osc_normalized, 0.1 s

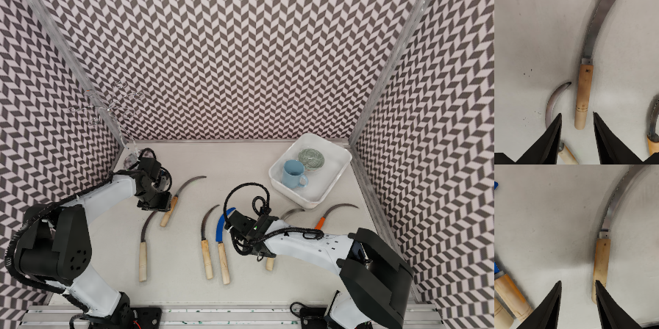R 207 -96 55, 27 -7 -96, -16 -99 3, 44. L 351 270 56, 17 -2 -99, -10 -99 0, 45. Camera -42 -57 798, 63 1 -78, 0 -100 -1

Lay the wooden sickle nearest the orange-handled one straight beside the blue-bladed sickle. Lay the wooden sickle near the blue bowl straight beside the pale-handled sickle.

[0.005, -0.027, -0.001, 0.004, 0.007, -0.021, 0.05, 0.025, -0.009, 0.000, -0.002, -0.004, -0.018, 0.03]
